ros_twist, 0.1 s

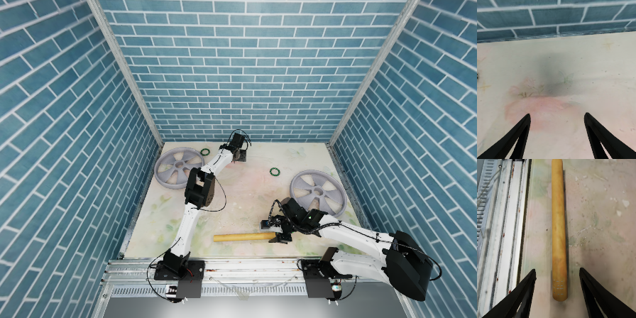R 129 -77 65, -2 58 -82, 100 4 0, 60. L 573 70 71, 58 -9 -81, -9 -99 5, 75. Camera -109 75 879, 63 -2 -77, -1 -100 1

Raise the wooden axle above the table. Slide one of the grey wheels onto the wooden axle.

right_twist: {linear: {x: 0.000, y: 0.000, z: 0.000}, angular: {x: 0.00, y: 0.00, z: 0.00}}
right_gripper: {position: 0.060}
left_twist: {linear: {x: -0.004, y: 0.285, z: -0.013}, angular: {x: 0.02, y: 0.24, z: 0.66}}
left_gripper: {position: 0.068}
